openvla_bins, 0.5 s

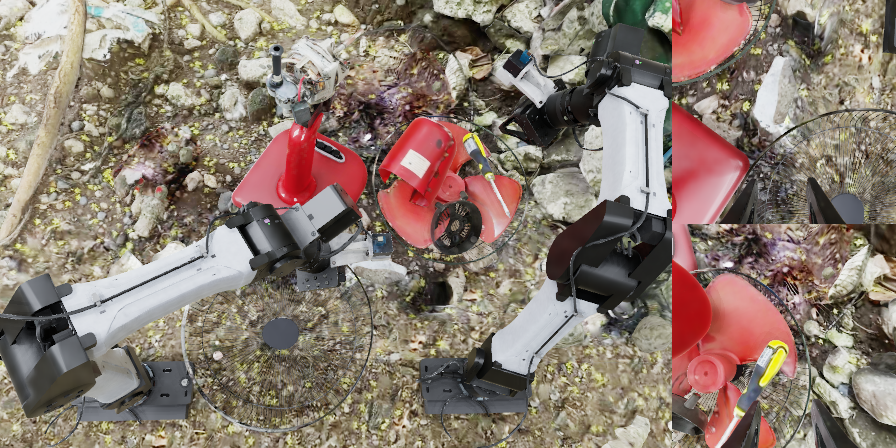R 314 -183 831, -40 -3 91, 68 -67 28, 38. L 3 66 770, 37 23 90, 7 96 -28, 36. Camera 883, 6 -32 -95

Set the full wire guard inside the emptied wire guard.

128 117 156 129 121 109 85 171 127 137 129 140 153 81
